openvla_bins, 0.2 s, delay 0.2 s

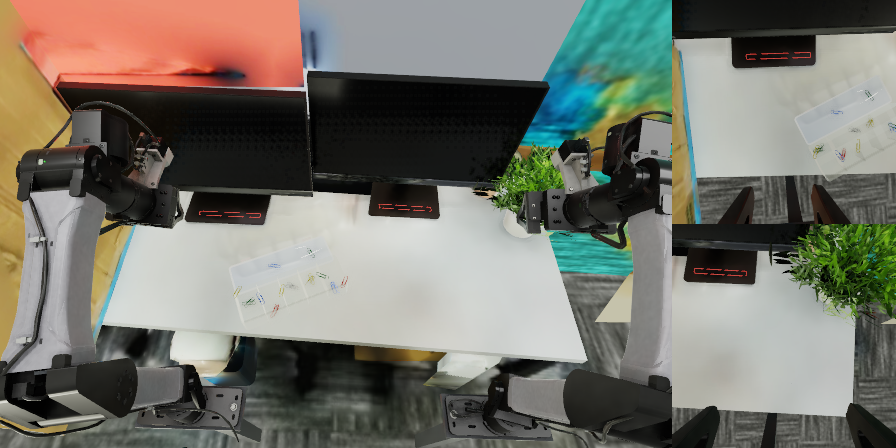R 379 -12 640, 0 11 99, 100 2 -1, 92. L -310 -20 657, 4 16 99, 100 8 -5, 42. Camera 838, 1 -57 -82

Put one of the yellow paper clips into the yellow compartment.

128 128 128 128 128 128 255 140 144 142 117 131 135 55
